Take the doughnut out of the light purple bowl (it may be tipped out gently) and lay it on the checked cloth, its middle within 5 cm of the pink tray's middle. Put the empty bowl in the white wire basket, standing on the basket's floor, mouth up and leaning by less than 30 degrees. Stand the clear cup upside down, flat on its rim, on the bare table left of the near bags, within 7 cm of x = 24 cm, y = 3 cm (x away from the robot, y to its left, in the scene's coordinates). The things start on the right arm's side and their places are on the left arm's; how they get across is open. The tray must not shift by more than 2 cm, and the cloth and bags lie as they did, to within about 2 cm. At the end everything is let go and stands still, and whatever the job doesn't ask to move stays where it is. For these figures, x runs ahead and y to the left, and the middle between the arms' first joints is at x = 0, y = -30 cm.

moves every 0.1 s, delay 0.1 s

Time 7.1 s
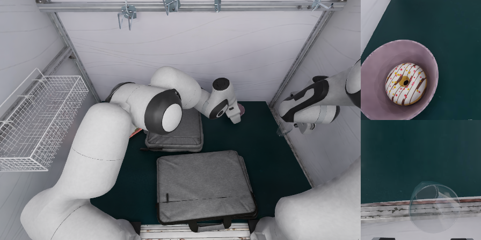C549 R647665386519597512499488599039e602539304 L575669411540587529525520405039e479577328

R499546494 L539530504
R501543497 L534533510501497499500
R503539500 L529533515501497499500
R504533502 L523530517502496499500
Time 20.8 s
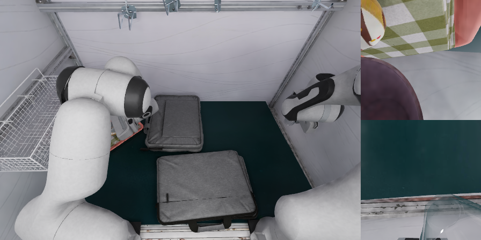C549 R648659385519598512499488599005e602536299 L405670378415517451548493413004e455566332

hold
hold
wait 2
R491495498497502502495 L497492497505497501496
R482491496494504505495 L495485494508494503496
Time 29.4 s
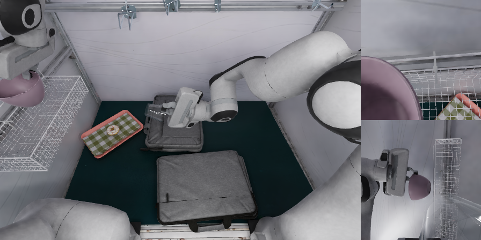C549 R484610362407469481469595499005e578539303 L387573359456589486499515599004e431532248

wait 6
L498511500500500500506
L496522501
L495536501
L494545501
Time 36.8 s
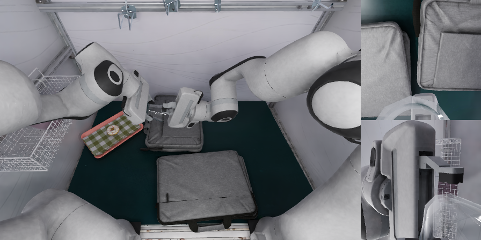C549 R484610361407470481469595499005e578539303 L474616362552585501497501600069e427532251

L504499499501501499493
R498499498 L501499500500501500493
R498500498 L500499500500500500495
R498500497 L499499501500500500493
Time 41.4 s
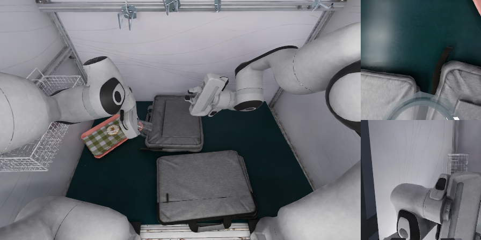C549 R507600372407469482469595500024e586536299 L458632353520598494476511597055e434532248

R499458516 L478527479495489518500
R499463516 L480524482496490516500
R498460518 L480527482496489517500
R498458520 L479529482495489518500
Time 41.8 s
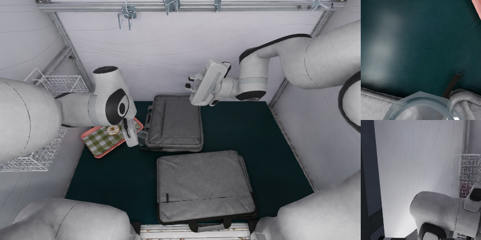C549 R508587375407469479469595500024e586534294 L453640347505599489465512593055e438531249

R497462519 L480527483495490517500
R497474515 L478530482495489518500
R497486511 L476534480494487520500
R497495508 L474537478493486523500
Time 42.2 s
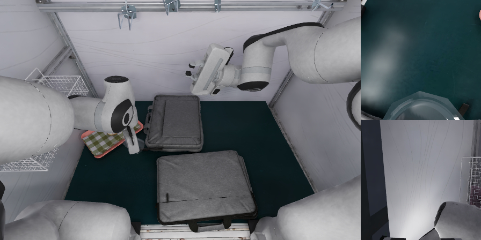C549 R508578378407470479469595500024e587533291 L448648342490598482454511588055e442531253

R497498507 L473540477493486524500
R497499506 L474541477493486523500
R497499505 L475542478493486523500
R497500504 L478544481494487520500
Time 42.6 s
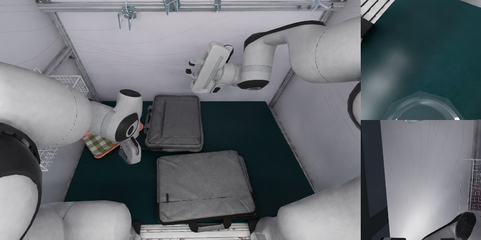C549 R508577379407470480469595500024e587533291 L442657336474593473442507581055e444530262

R497501502 L481547484494489517500
R498502501 L486550489496492513500
R498501500 L489552494497494509500
L493539499499496506500
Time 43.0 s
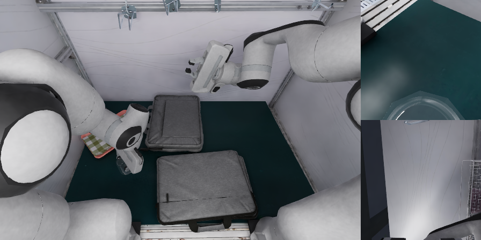C549 R507577380407470480469595499024e587533292 L438670331462586465435502576055e444531277

L495532502499497504500
L496526504500497503500
L495521504501498503500
L494517503501498502500
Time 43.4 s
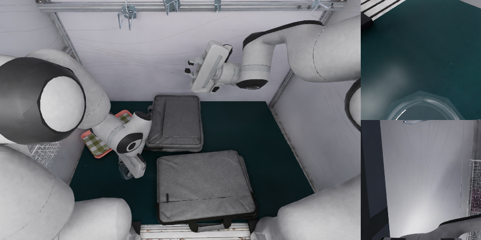C549 R507577380407470480469595499024e587533292 L438680330461584463433502574055e441534292

L493512502
L493507502
L493503502502499502500
L493501502502499503500
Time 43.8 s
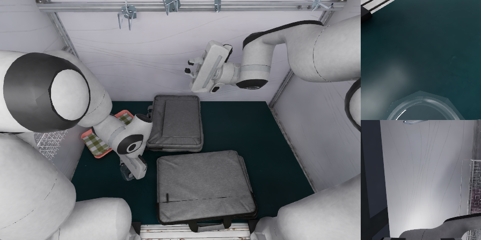C549 R507577380407470480469595499024e587533292 L438683330462584462433503574055e441536296

L492500502502499503523
L492500502502499503523
L494501501501499502515
L496501500
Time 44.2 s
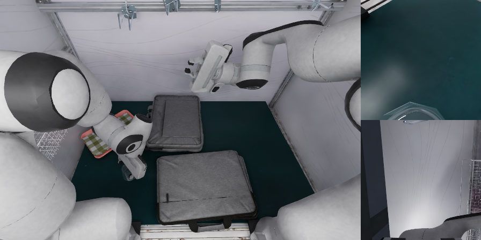C549 R507577380407470480469595499024e587533292 L437683331460584463432500573079e440536296

L498501500
hold
hold
hold
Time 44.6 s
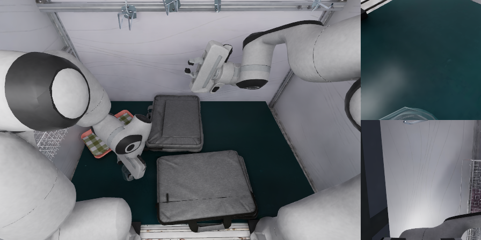C549 R507577380407470480469595499024e587533292 L436683331460584463432500573078e440535296

L503491502
L505482504
L508470506
L510462506
L510459506
L508466502
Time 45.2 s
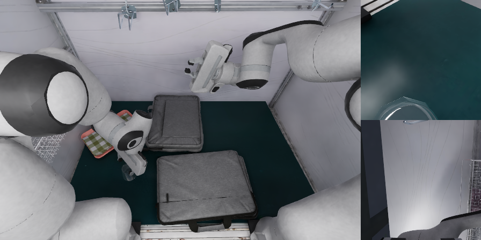C549 R507577380407470480469595499024e587533292 L438678334460584463430499572078e441534292

L508470500
L507474498498502499500
L507476497498502499500
L507477497498502499500
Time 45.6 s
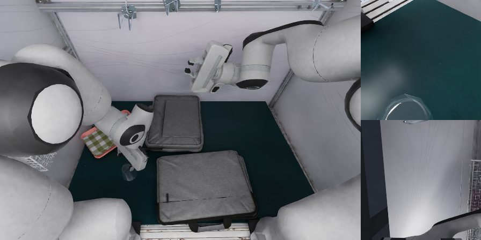C549 R507577380407470480469595499024e587533292 L439672335460584464430498572078e443532286

L507479497498502499500
L508480497498502499500
L508481497498502498500
L508481496498502498500
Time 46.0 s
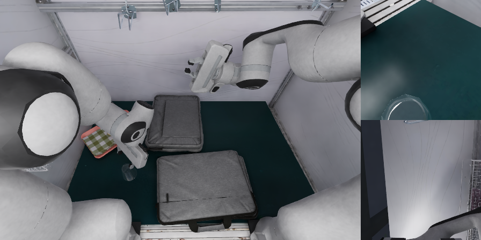C549 R507577380407470480469595500024e587533292 L439668336459584464431498572078e444531282

L507483496498502498500
L506486495498502499500
L505488494498502499500
L505490494498502498500
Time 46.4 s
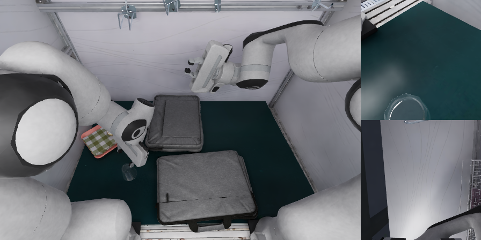C549 R507577380407470480469595500024e587533292 L440666337459584464431497572078e444531280

L505491494498502498500
L506491494498502498500
L505492495
L503494496
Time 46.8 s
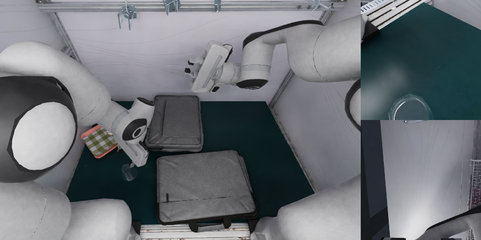C549 R507577380407470480469595500024e587533292 L441665336460584463431499573078e445531279

L501497496
L499500496
L498502497
L499502498
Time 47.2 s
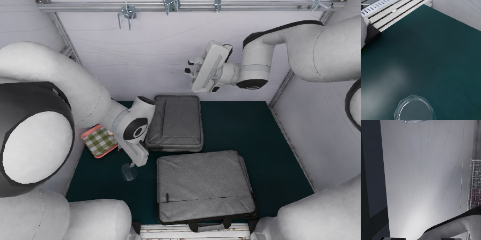C549 R507577380407470480469595499024e587533292 L441664336460584463432500573078e445531277

hold
hold
hold
hold
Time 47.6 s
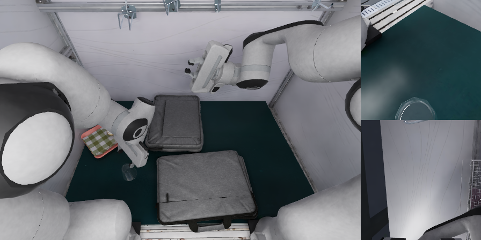C549 R507577380407470480469595499024e587533292 L441664335460584463432500573078e445530277

hold
hold
hold
hold
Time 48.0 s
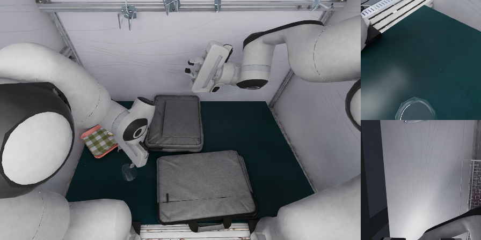C549 R507577380407470480469595499024e587533292 L441664335460584463432500573078e445530277

hold
hold
hold
hold
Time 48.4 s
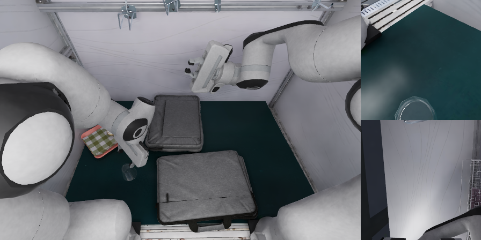C549 R507577380407470480469595499024e587533292 L441664335460584463432500573078e445530277

hold
hold
hold
hold
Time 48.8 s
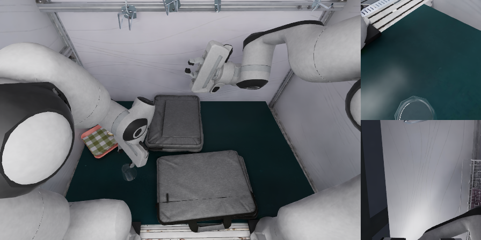C549 R507577380407469480469595499024e587533292 L441664335460584463432500573078e445530277

done
